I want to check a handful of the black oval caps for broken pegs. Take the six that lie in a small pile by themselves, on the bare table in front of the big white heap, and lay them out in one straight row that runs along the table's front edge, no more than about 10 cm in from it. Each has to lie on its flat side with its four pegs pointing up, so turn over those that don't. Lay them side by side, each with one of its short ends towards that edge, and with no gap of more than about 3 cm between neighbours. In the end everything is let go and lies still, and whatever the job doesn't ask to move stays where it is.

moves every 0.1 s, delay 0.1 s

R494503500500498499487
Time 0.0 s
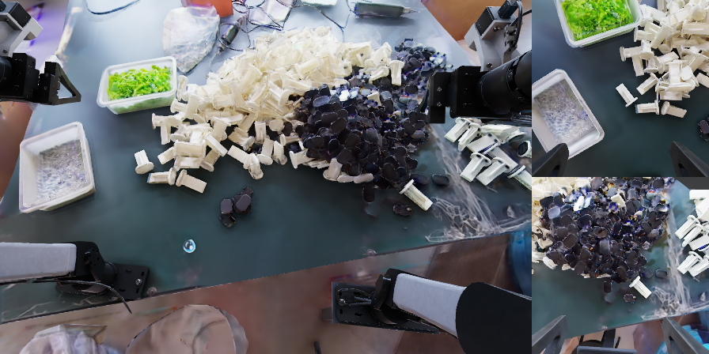C561 R573588323502589546600502492092 L401588341508589545599498487092

R488506500500497499487
R478511500501494498493
R470511499503492497500
R464510498504491497500
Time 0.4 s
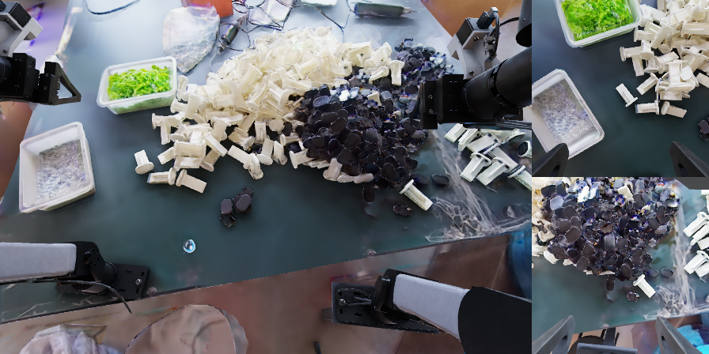C561 R566593322499590543600501500080 L401588341508589545599498487092

R463509499505491497500
R468508501505493497500
R468510501504493498500
R468511501504493498500
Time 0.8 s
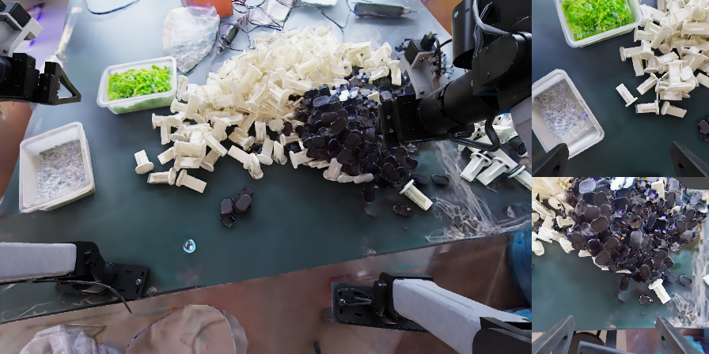C561 R554599321496591542599499513080 L401588341508589545599498487092

R465511501504492498500
R464511501505492498500
R464511501505492498500
R464511501505492499500
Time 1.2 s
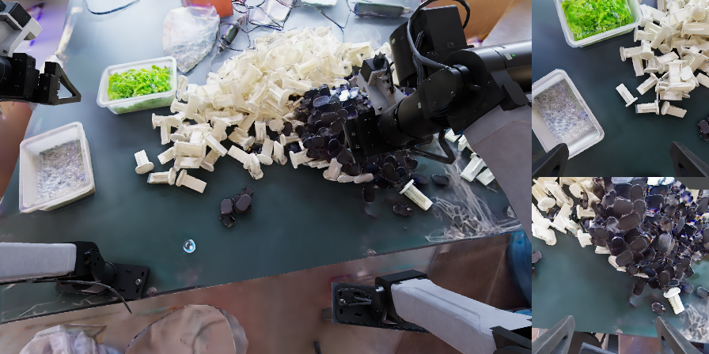C561 R541605320492591540596496527080 L401588341508589545599498487092

R464511501505492499500
R463511502505492499500
R463513503504491499500
R462515503503491499500
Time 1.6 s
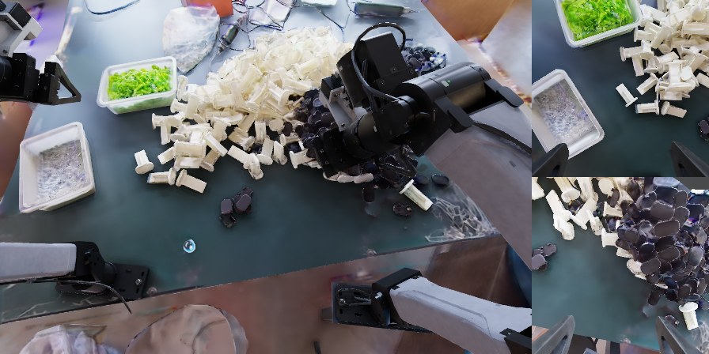C561 R530610319489591540592494539080 L401588341508589545599498487092

R461517504502491498500
R460517503502491498500
R460517503502491499500
R460518502502491499500
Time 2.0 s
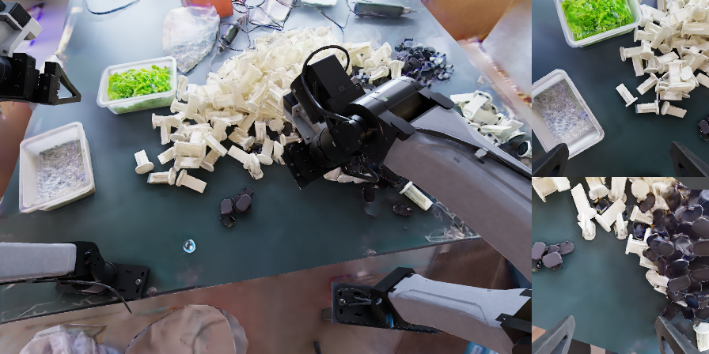C561 R516617318485592538585492552080 L401588341508589545599498487092

R461518502502490499500
R460518502502490499500
R459518502502490498500
R459518501502489498500
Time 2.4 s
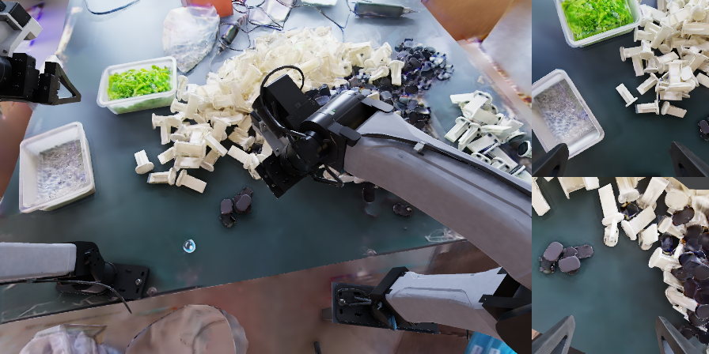C561 R503623317483592534577491563080 L401588341508589545599498487092

R459518501501489498500
R458516502502488499500
R461511503503489499500
R462509504503489499500
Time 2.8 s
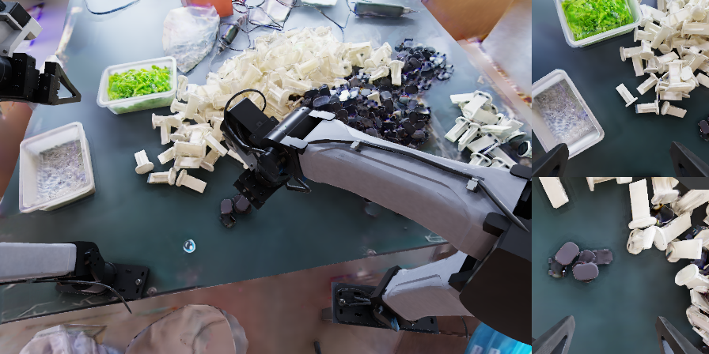C561 R493633315484594529569490571080 L401588341508589545599498487092

R466506505503490500500
R470506506502491500500
R478502505502493500500
R483502504502495499500
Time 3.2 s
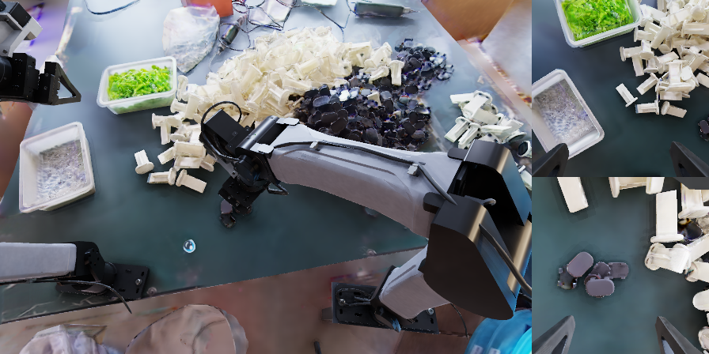C561 R485638316484595527564489576080 L401588341508589545599498487092

R487503503501496499500
R489505502501496499500
R490505503501496498500
R490503503501497499500
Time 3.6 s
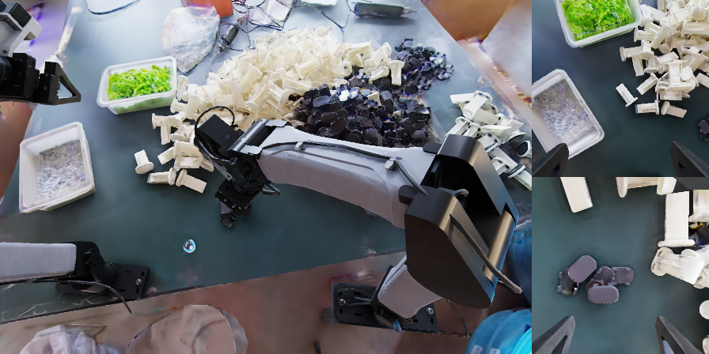C561 R484641316485596526562489577080 L401588341508589545599498487092

R491503502500497499500
R492502503501497499500
R492502503501497499500
R492500503
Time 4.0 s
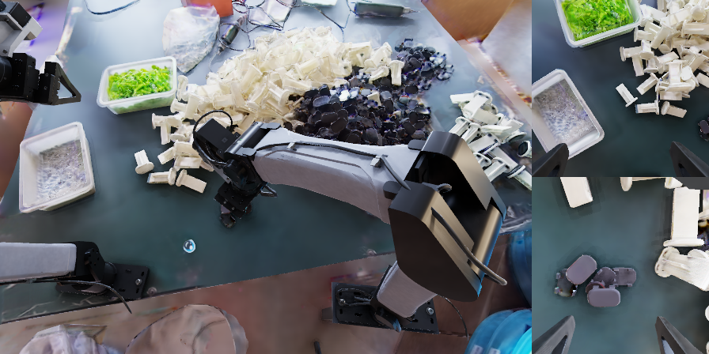C561 R484643315487596524562489578080 L401588341508589545599498487092

R493498503
R493496503
R493495503
R493495502
R493495502
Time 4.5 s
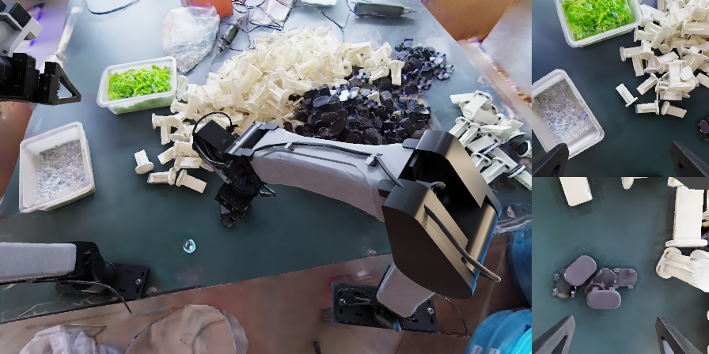C561 R483644316487596524561488578080 L401588341508589545599498487092

R494496502
R497498502
hold
hold
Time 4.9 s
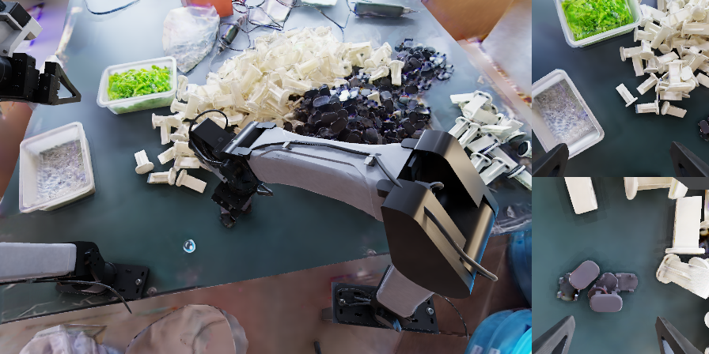C561 R482643316486596525560488579080 L401588341508589545599498487092

hold
hold
R498505498499501500490
R496509496498501500490
R495515495497501499494
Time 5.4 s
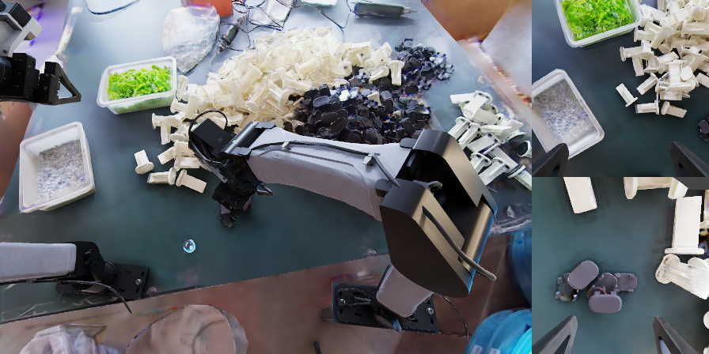C561 R481644316487596525559487580070 L401588341508589545599498487092

R495518494496501499500
R497518495496501498500
R499516495496502498500
R499512496497502499500
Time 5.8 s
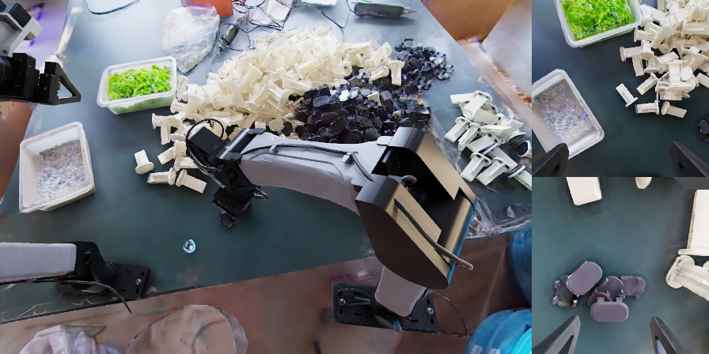C561 R481649315491597522558487581070 L401588341508589545599498487092

R499509496497502500500
R500509496497502500500
R500509496497502500500
R501510496497502499500
